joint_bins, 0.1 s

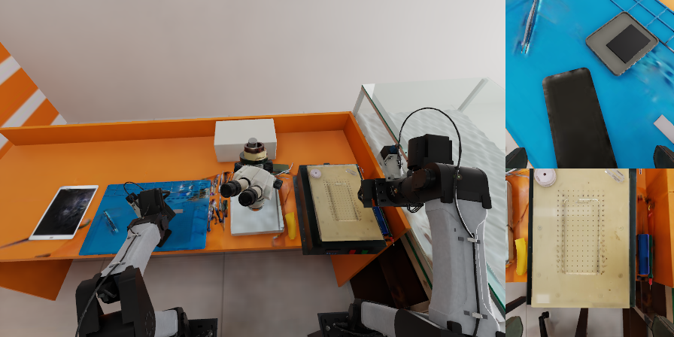R joints -14 76 98 -85 -6 -11, 267 -307 307, 47 0 -88, -2 -100 -1, 92. L joints 11 82 47 -20 -24 -29, 330 394 99, 43 49 -76, 75 -66 -1, 92. Camera -53 30 841, 63 -1 -78, -4 -100 -2

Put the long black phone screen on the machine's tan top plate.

128 128 128 128 128 128 255 128 131 127 131 127 125 255
